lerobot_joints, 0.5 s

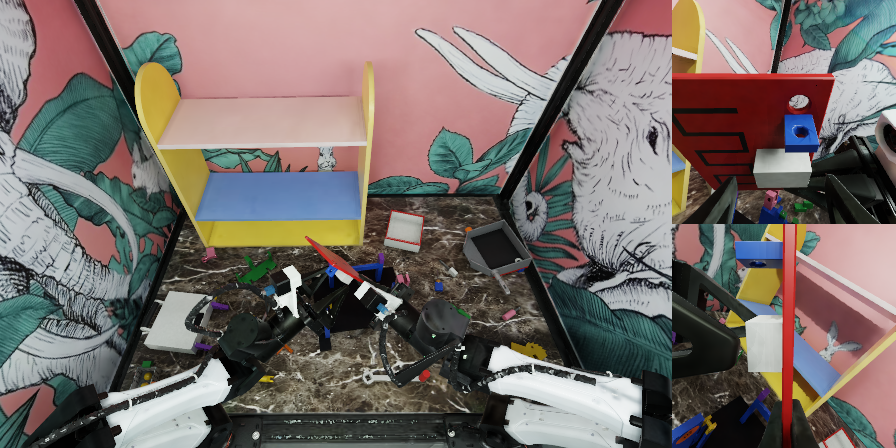R joints 59 59 32 26 17 -30, 233 -18 281, 75 66 -3, 58 -63 52, 5. L joints -49 58 19 55 3 -13, 218 42 306, 59 -75 28, -80 -55 21, 61. Camera -112 36 878, 64 0 -77, -1 -100 0
{"right_j1.pos": 58.9, "right_j2.pos": 59.0, "right_j3.pos": 31.7, "right_j4.pos": 26.0, "right_j5.pos": 17.2, "right_j6.pos": -29.8, "right_grip.pos": 6, "left_j1.pos": -48.8, "left_j2.pos": 57.8, "left_j3.pos": 18.8, "left_j4.pos": 55.4, "left_j5.pos": 2.6, "left_j6.pos": -12.7, "left_grip.pos": 65}

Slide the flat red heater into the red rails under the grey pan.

{"right_j1.pos": 58.9, "right_j2.pos": 59.0, "right_j3.pos": 31.7, "right_j4.pos": 26.0, "right_j5.pos": 17.2, "right_j6.pos": -29.8, "right_grip.pos": 0, "left_j1.pos": -49.6, "left_j2.pos": 61.9, "left_j3.pos": 21.4, "left_j4.pos": 57.4, "left_j5.pos": 1.3, "left_j6.pos": -12.0, "left_grip.pos": 64}
